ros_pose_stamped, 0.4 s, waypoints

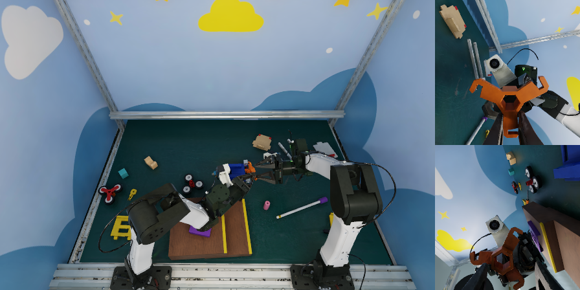R 339 -111 154, -4 99 -13, -36 -14 -92, 54. L 313 -86 158, 70 -72 -1, -11 -12 99, 16. Camera -126 36 892, 63 1 -78, 0 -100 -1
right_pose: {position: {x: 0.3387, y: -0.1105, z: 0.1544}, orientation: {x: -0.742, y: 0.125, z: 0.138, w: 0.644}}
right_gripper: {position: 0.0537}
left_pose: {position: {x: 0.3131, y: -0.0855, z: 0.1580}, orientation: {x: 0.678, y: 0.213, z: 0.317, w: 0.628}}
left_gripper: {position: 0.0156}

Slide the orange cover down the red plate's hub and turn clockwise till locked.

right_pose: {position: {x: 0.3451, y: -0.0990, z: 0.1610}, orientation: {x: -0.745, y: 0.119, z: 0.119, w: 0.645}}
right_gripper: {position: 0.0550}
left_pose: {position: {x: 0.3129, y: -0.0857, z: 0.1581}, orientation: {x: 0.678, y: 0.213, z: 0.317, w: 0.628}}
left_gripper: {position: 0.0000}
